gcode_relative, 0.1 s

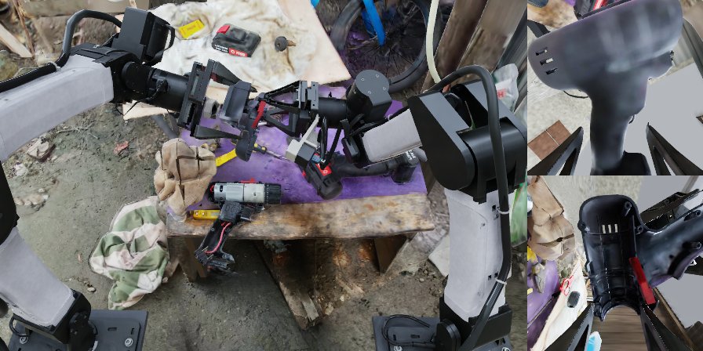R 388 1 185, 3 100 8, -17 -7 98, 54. L 303 40 259, -13 -96 -24, 80 -25 55, 73. Camera -117 -5 703, 56 1 -83, 2 -100 0

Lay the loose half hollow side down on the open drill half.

T1 G91 G1 X0.0 Y0.0 Z0.0 A0.0 B0.0 C0.0 S43.1
T2 G91 G1 X0.2 Y0.0 Z0.4 A0.0 B0.0 C0.0 S73.8
